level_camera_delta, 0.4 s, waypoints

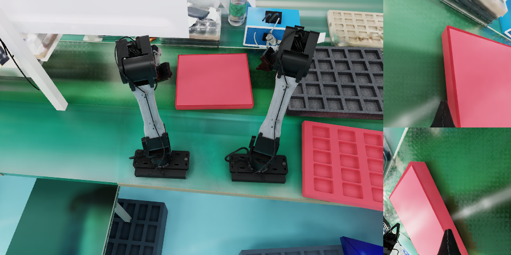R 255 850 839, -54 77 33, 64 64 -42, 0. L -130 859 827, 45 66 59, 87 -48 -12, 0. Camera 899, -3 84 54, 100 4 0

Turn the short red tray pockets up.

R493498502500499503500 L501493513503498499500
